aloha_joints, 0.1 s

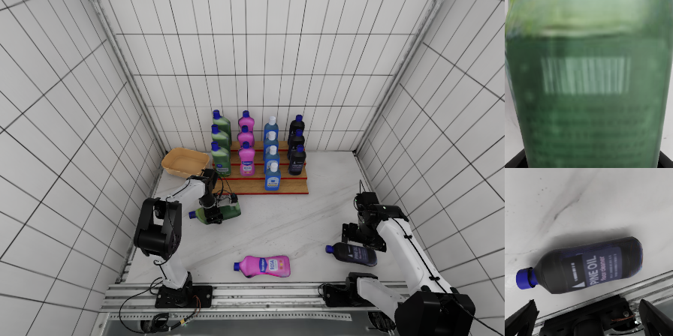R joints -4 62 49 -75 9 14, 154 -343 122, 2 -15 -99, -32 -94 14, 92. L joints -12 102 68 -53 8 61, 311 216 55, 4 -16 -99, -95 -30 1, 79. Camera -120 54 889, 64 0 -76, 0 -100 -1
[-0.208, 1.780, 1.186, -0.927, 0.145, 1.059, 0.86, -0.072, 1.076, 0.854, -1.309, 0.157, 0.248, 1.00]

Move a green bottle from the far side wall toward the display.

[-0.317, 1.815, 1.259, -0.936, 0.186, 1.159, 0.68, -0.099, 1.074, 0.823, -1.271, 0.111, -0.050, 1.00]
